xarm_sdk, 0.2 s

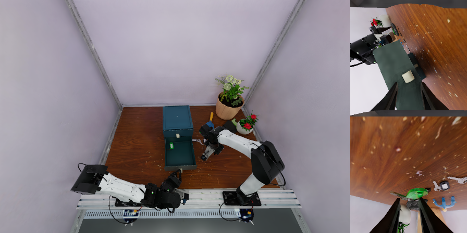R 273 -197 68, 16 -27 -95, 74 67 -6, 31. L 110 55 109, 81 -47 -35, -11 47 -87, 46. Camera -115 65 867, 65 0 -76, 0 -100 -1
right.set_servo_cartesian([273.1, -196.5, 68.0, -176.2, 17.9, 133.3])
right.set_gripper_position(294)
left.set_servo_cartesian([110.2, 54.5, 109.3, -112.1, 19.5, -127.6])
left.set_gripper_position(433)

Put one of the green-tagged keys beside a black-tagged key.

right.set_servo_cartesian([272.3, -213.4, 32.4, -175.0, 18.8, 127.0])
right.set_gripper_position(263)
left.set_servo_cartesian([110.2, 54.3, 109.5, -112.1, 19.5, -127.6])
left.set_gripper_position(437)
